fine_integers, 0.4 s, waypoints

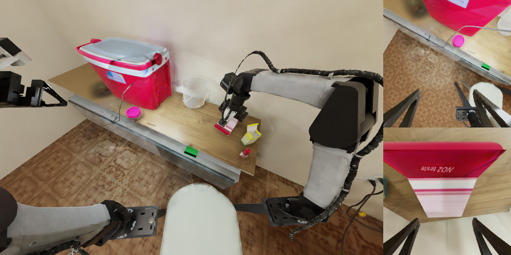R 420 -154 71, 16 -13 -98, 69 72 2, 92. L 281 476 306, 48 0 -88, 0 -100 0, 93. Camera 38 92 511, 58 -5 -81, -5 -100 3
41967,-15417,7138,10969,27229,-931,9178,28128,47615,30583,30428,28,7774,9320

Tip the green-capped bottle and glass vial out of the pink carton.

40799,-14603,6023,11286,28504,-339,9276,28117,47604,30601,30424,25,7780,9320
